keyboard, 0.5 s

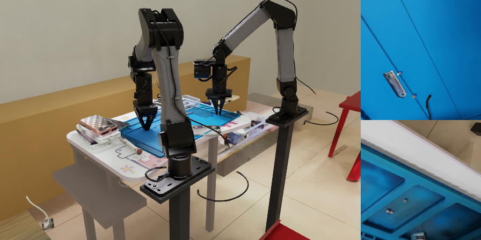R 156 457 1167, 2 100 0, 98 -2 -22, 9. L -127 457 1022, 1 100 -1, 38 -2 -92, 16. Camera 473, 0 39 92, 100 0 0

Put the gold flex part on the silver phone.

R> r31 x9 L> r31 w3 x16
